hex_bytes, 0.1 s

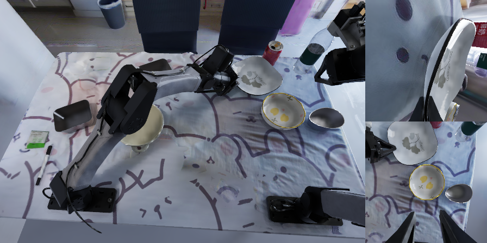R 341 352 303, 0 91 41, 99 -4 10, 34. L 198 582 471, 70 62 34, 56 -78 27, 5. Camera 617, -2 89 46, 100 3 0

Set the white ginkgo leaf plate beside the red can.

800800800800800800A03800800800800800800FFF
